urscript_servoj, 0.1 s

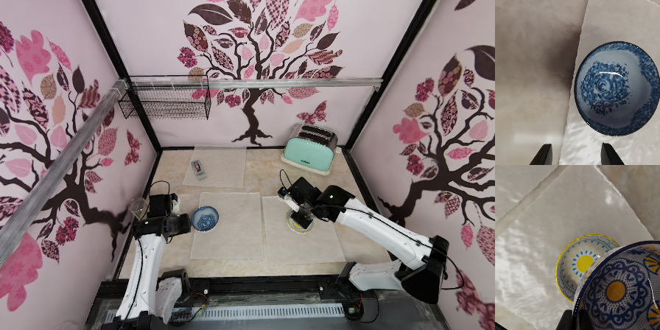R joints 44 75 70 -68 12 -5, 217 -139 183, 36 6 -93, 70 -68 22, 5. L joints 8 53 43 -56 12 -5, 211 304 128, 45 -13 -89, 14 -97 21, 38. Camera -126 69 880, 65 -2 -76, -3 -100 1
servoj([0.7746, 1.3124, 1.2257, -1.1822, 0.2131, -0.0873]) # right
rq_move(241) # right
servoj([0.1335, 0.9164, 0.7570, -0.9821, 0.2039, -0.0830]) # left
rq_move(152) # left

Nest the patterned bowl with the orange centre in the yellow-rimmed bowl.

servoj([0.8087, 1.1970, 1.0253, -1.0736, 0.2502, -0.0419]) # right
rq_move(255) # right
rq_move(154) # left
